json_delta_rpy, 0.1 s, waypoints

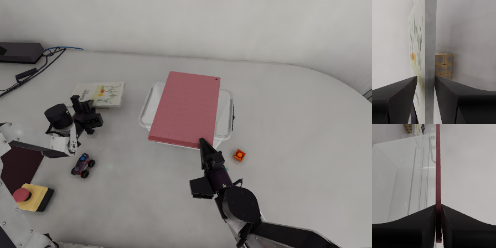R 320 -65 185, 91 41 0, -1 1 100, 6. L 503 379 67, 94 9 -34, -34 -4 -94, 26. Camera 107 -37 635, 51 5 -86, 9 -100 0

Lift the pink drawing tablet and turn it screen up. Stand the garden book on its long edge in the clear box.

{"right": {"position": {"x": -0.8, "y": 0.2, "z": 0.5}, "rotation": {"roll": 0.2, "pitch": 0.1, "yaw": -0.1}, "grip": 0.00}, "left": {"position": {"x": 0.0, "y": 0.0, "z": 6.0}, "rotation": {"roll": -0.2, "pitch": -0.2, "yaw": 0.0}, "grip": 0.13}}
